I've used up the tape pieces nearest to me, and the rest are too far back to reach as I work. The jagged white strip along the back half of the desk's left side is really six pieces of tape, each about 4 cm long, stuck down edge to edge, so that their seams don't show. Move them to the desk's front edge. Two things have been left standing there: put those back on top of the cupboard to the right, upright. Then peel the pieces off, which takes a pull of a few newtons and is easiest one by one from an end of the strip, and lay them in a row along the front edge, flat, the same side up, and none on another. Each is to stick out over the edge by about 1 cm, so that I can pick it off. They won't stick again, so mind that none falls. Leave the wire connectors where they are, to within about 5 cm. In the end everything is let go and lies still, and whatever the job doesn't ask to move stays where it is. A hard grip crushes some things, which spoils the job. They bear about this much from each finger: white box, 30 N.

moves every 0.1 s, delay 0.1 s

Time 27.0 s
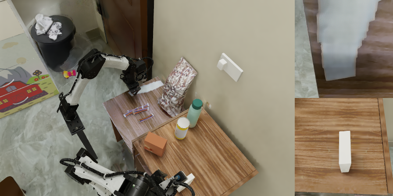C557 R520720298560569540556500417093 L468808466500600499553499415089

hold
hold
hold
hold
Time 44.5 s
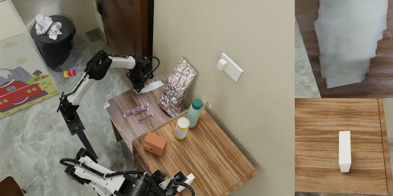C557 R520720298560569540556500417093 L477810472499600500544500410066

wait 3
L501507502
L503513502
L503515502
L504515502
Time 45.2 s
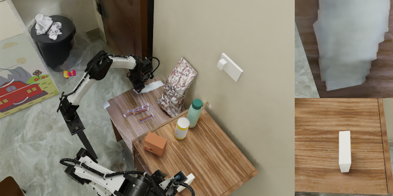C557 R520720298560569540556500417093 L476814472496600498544500410066

L505512504502500497500
L507511504502500496500
L507511504502500496500
L504511503
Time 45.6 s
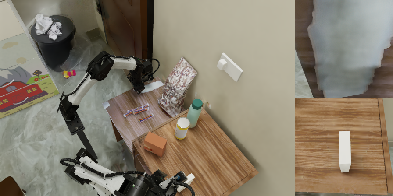C557 R520720298560569540556500417093 L477815473498600499544500410066

L502514502
L502514502
L502514501
L501511501
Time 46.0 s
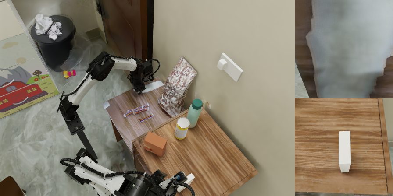C557 R520720298560569540556500417093 L477817473498600499544500410066

L501509501
L500507501
L500507500
L500507500
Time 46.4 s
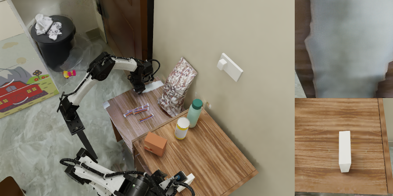C557 R520720298560569540556500417093 L477818473498600499544500410066

L500507500
L499506500
L500504500
L499504499
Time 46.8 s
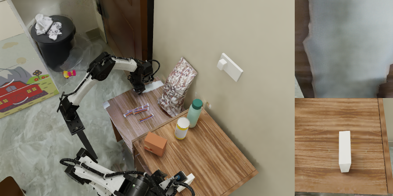C557 R520720298560569540556500417093 L477818473499600500544500410066

L498504499500500500494
L498504499500500500494
L498504500500500500487
L498504499500500500487
L498504499500500501487
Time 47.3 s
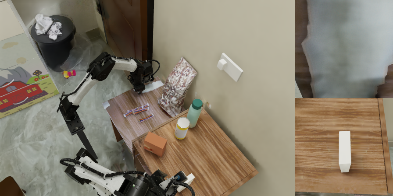C557 R520720298560569540556500417093 L478818473499600500544500410050

L497504499500500501491
L497504499500500501492
L497504499500500501494
L497504499500500501494
